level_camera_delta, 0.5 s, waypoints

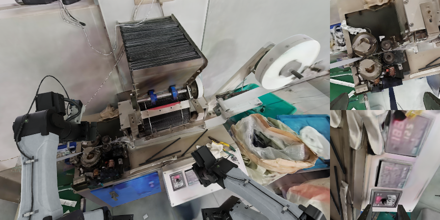R 137 767 263, -13 94 32, 47 34 -82, 33. L -329 520 329, -3 89 45, 100 0 7, 92. Camera 832, -2 76 65, 100 3 0

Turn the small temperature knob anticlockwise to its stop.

R457523479514479488501 L500500500500500500500
